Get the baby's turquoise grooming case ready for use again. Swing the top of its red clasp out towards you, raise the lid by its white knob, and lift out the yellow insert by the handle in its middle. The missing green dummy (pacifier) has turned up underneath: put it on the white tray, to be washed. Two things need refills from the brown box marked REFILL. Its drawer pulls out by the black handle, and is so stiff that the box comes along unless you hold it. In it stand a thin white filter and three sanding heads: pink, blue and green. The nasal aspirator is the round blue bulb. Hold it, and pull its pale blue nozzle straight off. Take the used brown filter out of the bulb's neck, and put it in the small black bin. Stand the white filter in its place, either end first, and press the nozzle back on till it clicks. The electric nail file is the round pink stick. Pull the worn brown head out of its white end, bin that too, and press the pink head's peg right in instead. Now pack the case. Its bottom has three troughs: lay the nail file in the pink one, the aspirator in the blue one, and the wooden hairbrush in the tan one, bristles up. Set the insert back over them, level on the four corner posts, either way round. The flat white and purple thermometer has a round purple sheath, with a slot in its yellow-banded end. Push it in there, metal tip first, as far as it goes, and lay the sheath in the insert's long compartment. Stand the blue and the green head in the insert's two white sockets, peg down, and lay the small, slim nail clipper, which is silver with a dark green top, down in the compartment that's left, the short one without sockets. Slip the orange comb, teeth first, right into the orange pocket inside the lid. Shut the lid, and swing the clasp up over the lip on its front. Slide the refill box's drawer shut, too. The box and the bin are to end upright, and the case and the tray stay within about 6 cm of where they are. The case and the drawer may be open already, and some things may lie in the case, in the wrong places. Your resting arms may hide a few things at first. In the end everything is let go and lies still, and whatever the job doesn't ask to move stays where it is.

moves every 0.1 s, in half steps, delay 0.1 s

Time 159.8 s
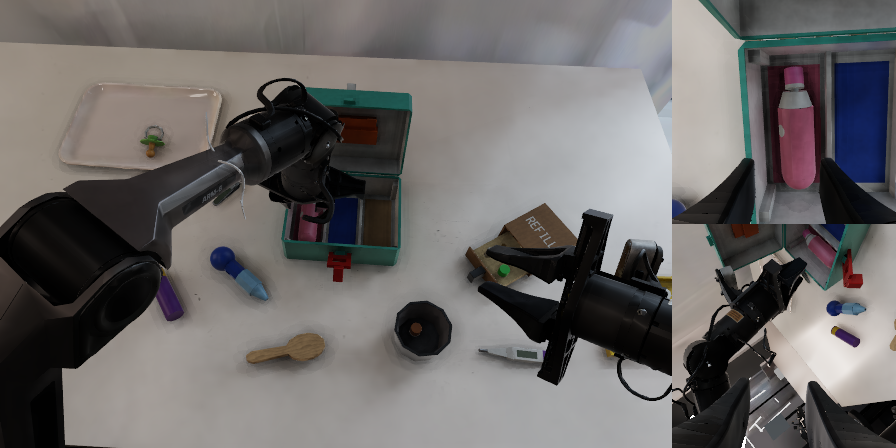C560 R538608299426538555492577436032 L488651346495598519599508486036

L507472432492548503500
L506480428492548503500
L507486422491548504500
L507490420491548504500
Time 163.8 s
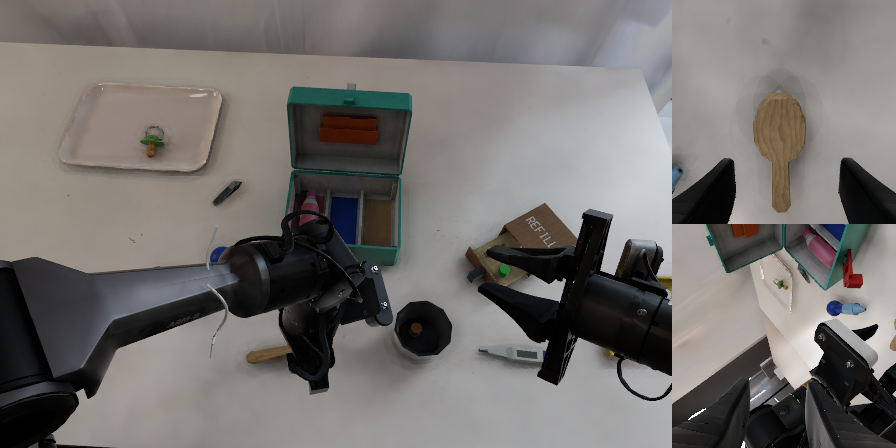C560 R538608299426538555492577436032 L488659295486599497520500402058

L509534508504496495500
L509526508504496495500
L506522508505496496500
L506520508505496496500
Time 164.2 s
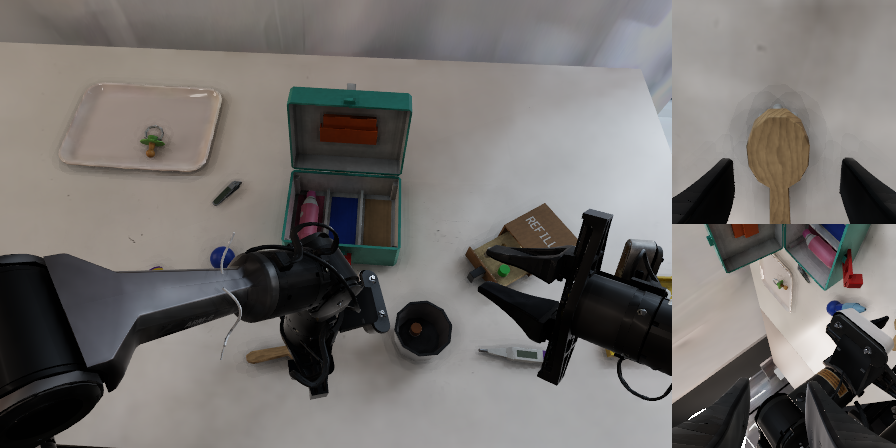C560 R538608299426538555492577436032 L488664295486599497520500402059

L506520508505496496500
L506520508
L506518508
L506512508
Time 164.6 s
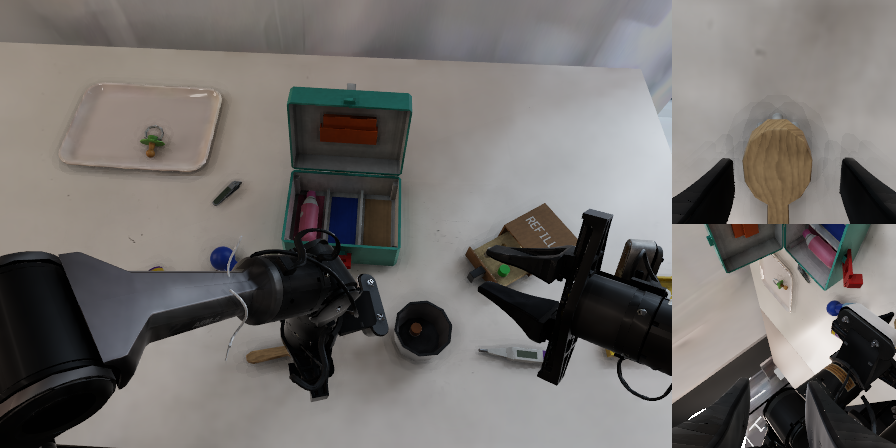C560 R538608299426538555492577436032 L488667295486599497521500402059

L506506508
L506502508
L506500508
L505500506
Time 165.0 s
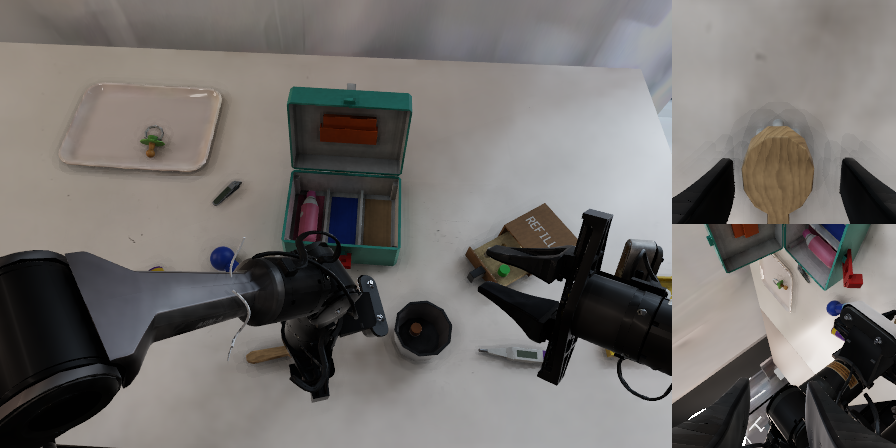C560 R538608299426538555492577436032 L489668295487599497522500402059

L502500503
hold
hold
hold
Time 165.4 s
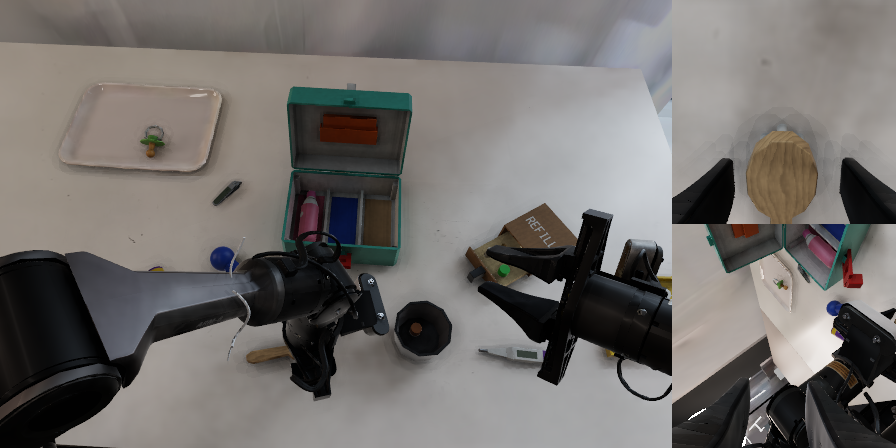C560 R538608299426538555492577436032 L489668296488599498523501403059

L500500500500500500460
L500500500500500500460
L500500500500500500460
L500500500500500500465
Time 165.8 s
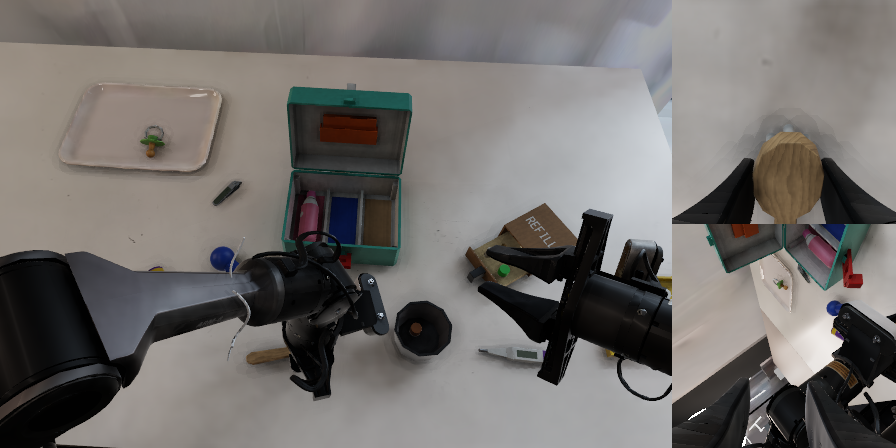C560 R538608299426538555492577436032 L489668296488599498522501403036

L500500500500500500465
L500500500500500500465
L500484500
L503468500
L504446502
L507426502
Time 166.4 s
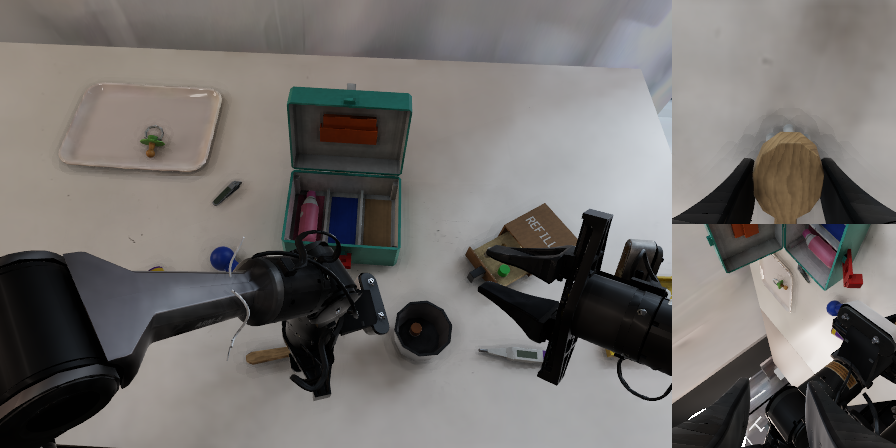C560 R538608299426538555492577436032 L489667296488599498523501403035

L506442501
L502464499
L500482497
L500486497
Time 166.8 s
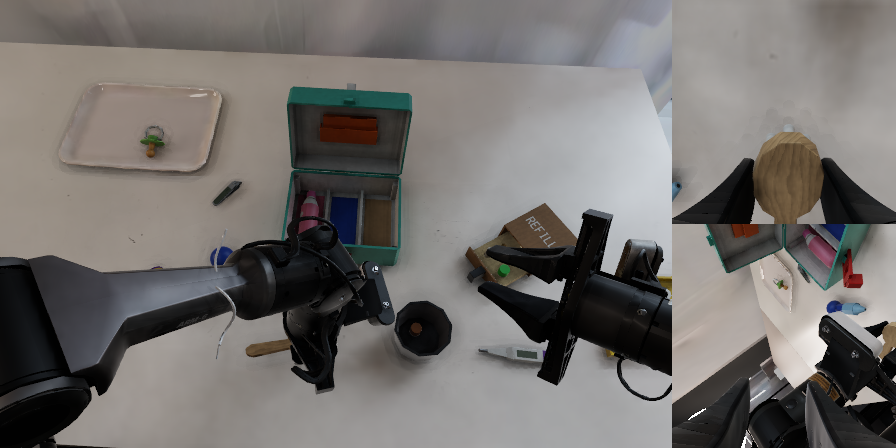C560 R538608299426538555492577436032 L490661296488599499523501403035

L502486499
L502486499
L503488500
L503492500
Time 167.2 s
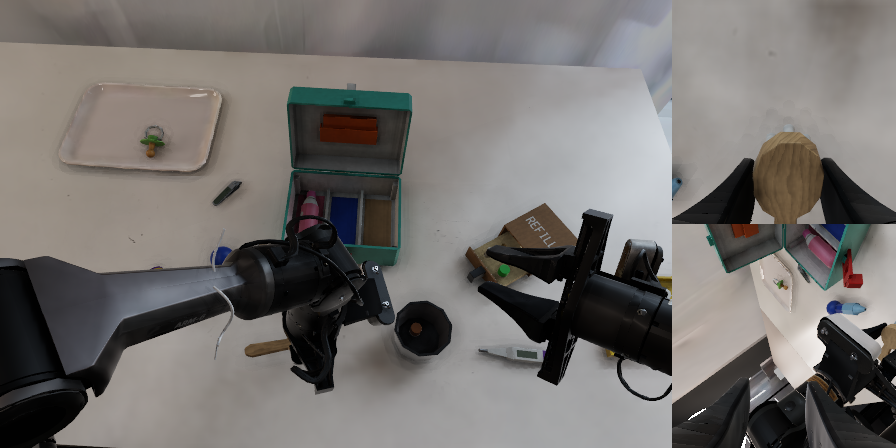C560 R538608299426538555492577436032 L490659296488599499523501403035

hold
hold
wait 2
L502486499509506488490
L503472498519512478490
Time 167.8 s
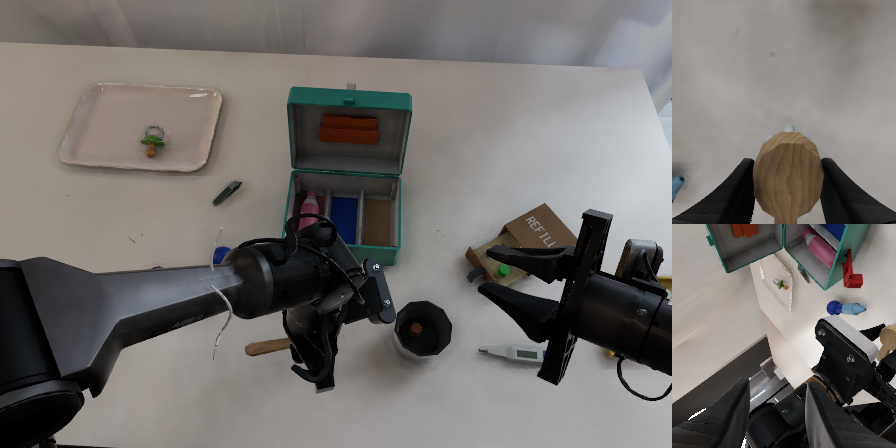C560 R538608299426538555492577436032 L490658296488599499523502403035

L505466496526516471490
L513464500530518467490
R471492494498484501500 L513466500530518467490
R442482489496470501500 L511466502528516467490
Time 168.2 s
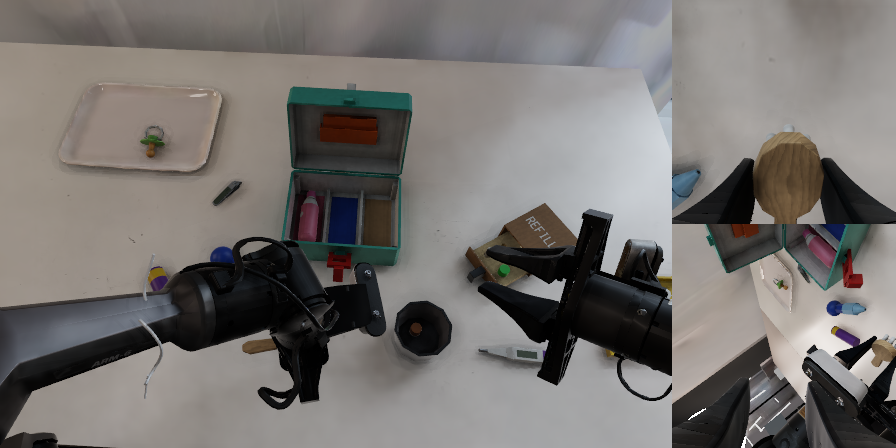C560 R538608299425538555492577436032 L490652295503599512515511402035

R446478491496472501500 L510476503521510474490
R441476492494470499500 L511476502519510476490
R434476492492466499500 L513472500521512472490
R445482494494472499500 L510478500516510475490
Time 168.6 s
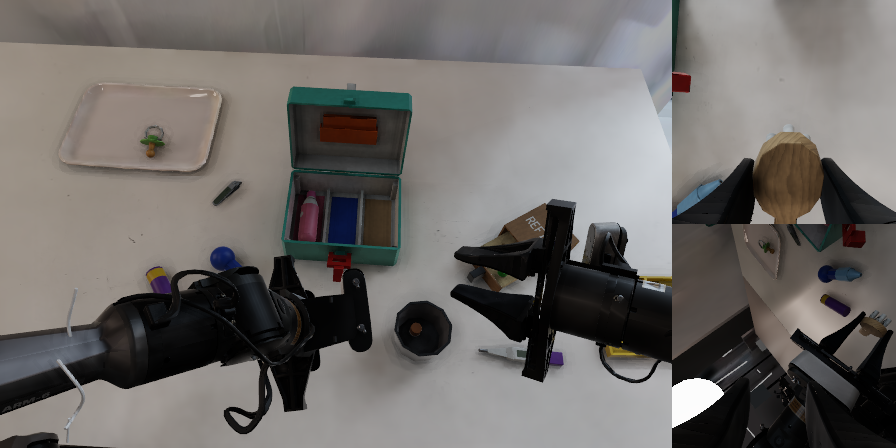C560 R528605297417538540503575434032 L491647295519595523510522403035

R442482493494470499500 L511474502518510474490
R433480488493466498500 L513468500520512470490
R443480488493470498500 L513474500518510474490
R440480487493468498500 L512472499518510474490
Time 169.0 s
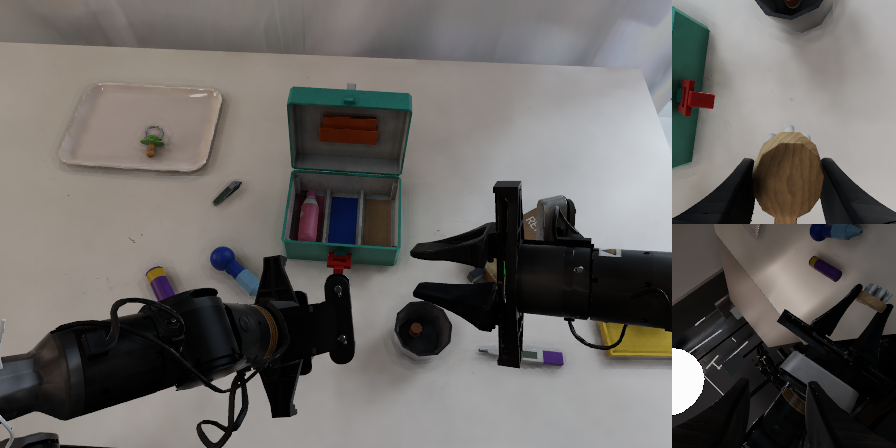C560 R517601296411539523514573433032 L492642294533589531509529405035

R434480485492464499500 L513466498520512470490
R445482486494470499500 L512472499516510475490
R468492491496482498500 L513466498518510471490
R486498495498492497500 L513460498520512467490
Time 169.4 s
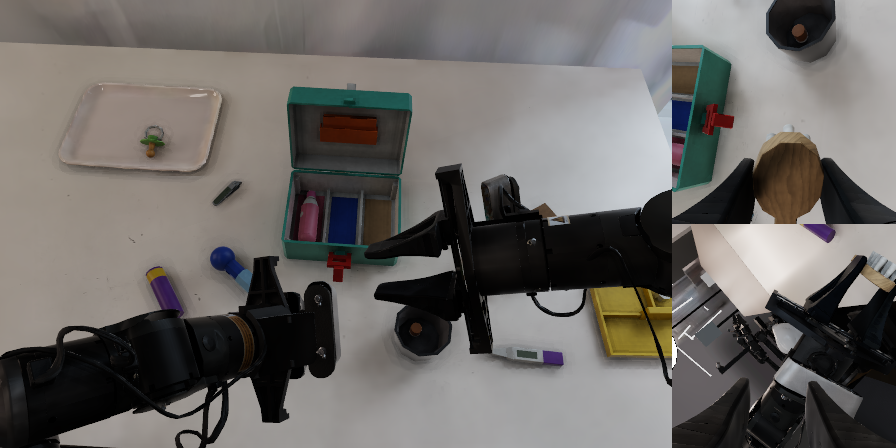C560 R508599294408539506525570433032 L493637294546581536508537407035

R496502498 L515452496524514462490
L516446495526514461490
L515442496527514460490
L513440498526512458490
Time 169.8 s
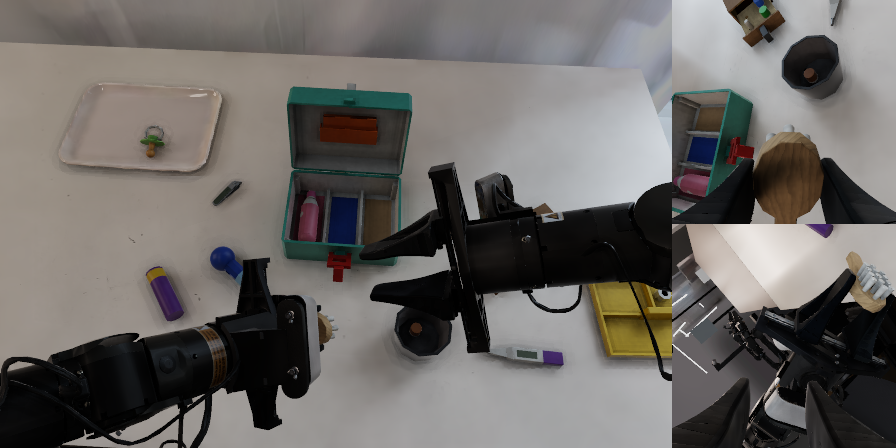C560 R508598294408540505527569433032 L495630292563566541509546412035

L515438496526514458490
L514436495526516458490
L514432492526516458490
L513430488523516458490
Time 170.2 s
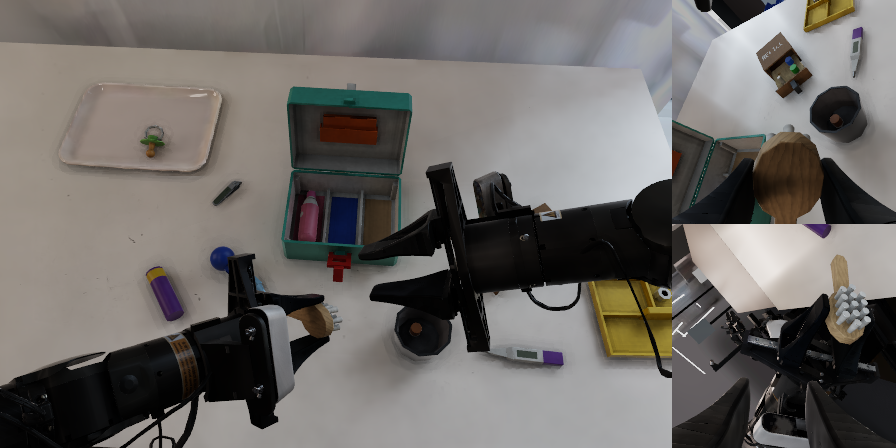C560 R507599294409541504528569433032 L496620292578544544513557419035

L514428485523518458490
L512426486520516457490
L511426484520518460490
L510432483518516464490
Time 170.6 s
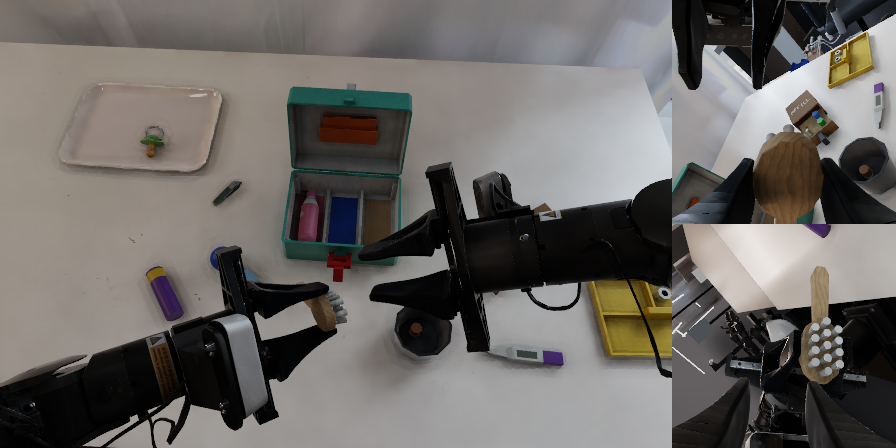C560 R507599294409541504528569433032 L498609291589521541519565426035

L508442484514514469490
L504466489507510480490
L504476492506508485490
L505482494505508486490
